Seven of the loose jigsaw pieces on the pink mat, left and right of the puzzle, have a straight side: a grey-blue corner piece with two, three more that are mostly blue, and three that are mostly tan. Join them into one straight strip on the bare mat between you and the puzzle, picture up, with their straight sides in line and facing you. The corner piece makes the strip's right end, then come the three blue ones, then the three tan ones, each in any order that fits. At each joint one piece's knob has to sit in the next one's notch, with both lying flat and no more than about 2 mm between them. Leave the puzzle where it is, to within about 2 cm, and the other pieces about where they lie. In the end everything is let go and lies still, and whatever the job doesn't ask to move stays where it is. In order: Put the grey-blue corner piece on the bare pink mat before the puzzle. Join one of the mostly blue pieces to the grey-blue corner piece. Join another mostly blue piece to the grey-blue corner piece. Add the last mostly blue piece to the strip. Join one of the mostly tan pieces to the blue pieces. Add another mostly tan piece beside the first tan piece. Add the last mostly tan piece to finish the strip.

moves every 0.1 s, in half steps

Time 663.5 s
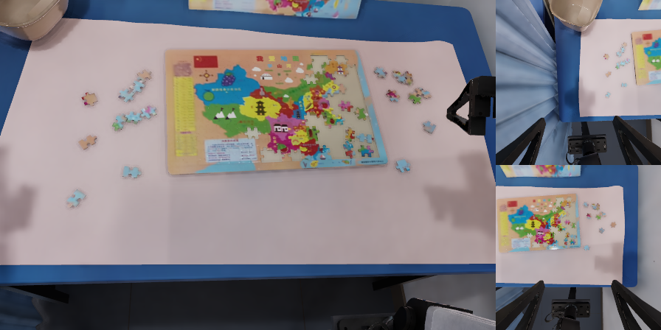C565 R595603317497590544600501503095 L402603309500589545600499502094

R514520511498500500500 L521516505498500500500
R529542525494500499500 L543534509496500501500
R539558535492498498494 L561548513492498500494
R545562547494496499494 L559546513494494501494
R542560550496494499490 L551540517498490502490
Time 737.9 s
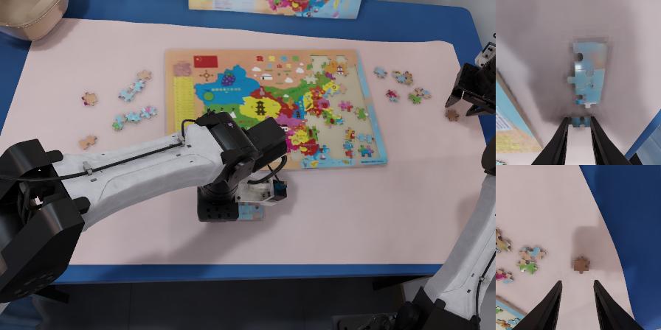C565 R638667362505600505589498455046 L507675304498600501505501400032

R517514514503510503500 L520498492
R515514514503510503500 L520498492
R510512508502508502500 L518498492
R505508507 L518498492
R503506507 L516498491
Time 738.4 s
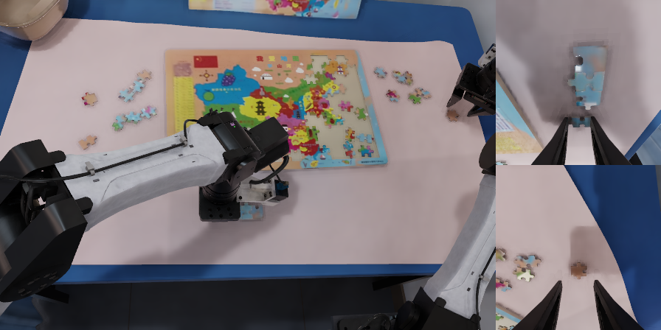C565 R640668363505600505587498451046 L508675305498600501505501400032

R503506507 L516498491
R505506507 L514498491
R503506507 L512498492
R503504505 L507498495
L505498497
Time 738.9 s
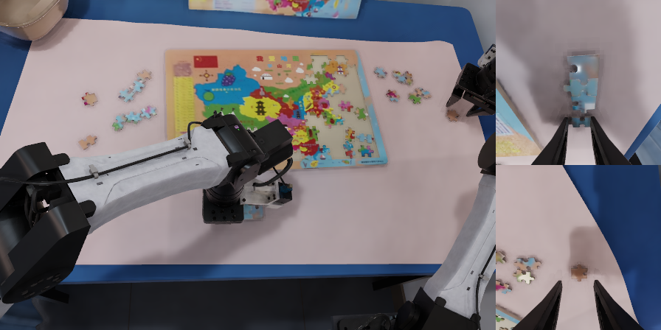C565 R640669363504600505587499450046 L509675304499600500503500400032

hold
hold
hold
hold
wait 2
R505502507 L504500501
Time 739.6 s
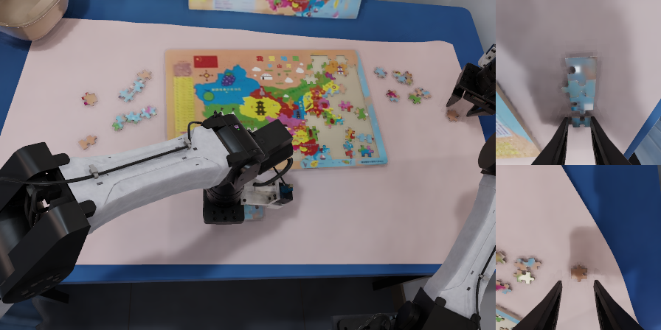C565 R640669364504600505587499450046 L510675303500600499503499400032

R508504510 L509500498
R507510506 L513500499
R501518494 L511500498
R496520489 L509500496
R496524489 L507500495
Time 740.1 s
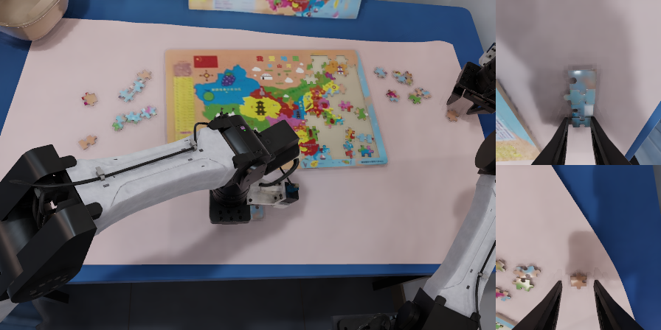C565 R642671366505600507587499450046 L513675303501600500504500400032

R496520491 L505500497
R497516495 L504500499
R498514498 L502500498
R498512498 L502502498
R499510496 L499502496
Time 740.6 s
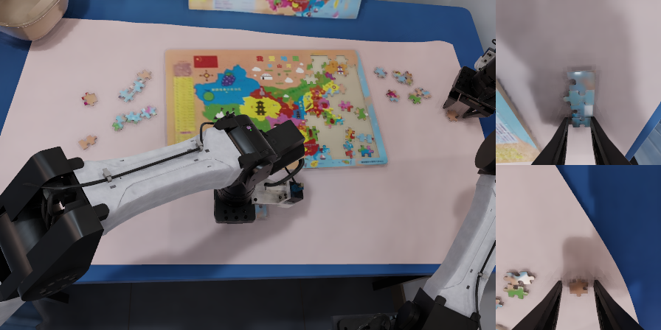C565 R642674365504600506587499450046 L515675304501600500504500400032

R497506495 L497502495
R497502495 L495502495
R499502496 L495502497
R499502496 L495500497
R497502495 L495502497
R497502495 L495502497
R499502496 L497502497
R497502495
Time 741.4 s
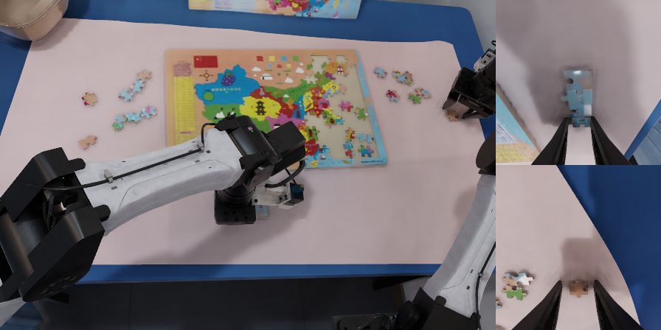C565 R642674365504600506587500450046 L514675303500600500504500400032

R497502495
R497502495
R497502495
R497502495
R498478498 L498498500500500502514
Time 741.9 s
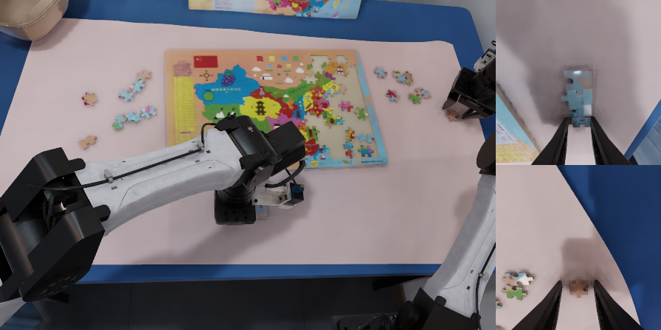C565 R642674365504600507587500450046 L514675303500600500504500400034

R500454500 L500494500500500502509
R501448504 L502492502500500502517
R501456504 L501490504502500500511
R495480493 L501472504502500498507
R494498490 L501454504
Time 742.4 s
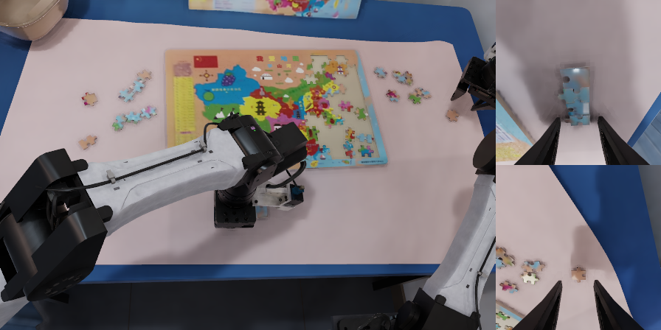C565 R642667366504600507587500450046 L514674302498600498504498400053

R497502495 L500434502
L496420501
R503496507 L472430508503482497500
R503496507 L453434520505466497500
R503496507 L437438533506454493500
